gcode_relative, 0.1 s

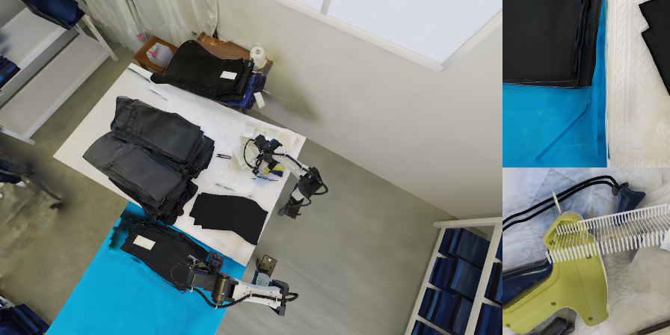R 249 -323 139, 4 2 -100, 96 -27 3, 62. L 271 267 307, 45 -2 -89, -2 -100 1, 94. Camera 148 72 1364, 13 -26 -96, -89 -45 0

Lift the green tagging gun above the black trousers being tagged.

T1 G91 G1 X-1.7 Y0.1 Z-3.3 A-0.2 B0.2 C0.9 S61.6
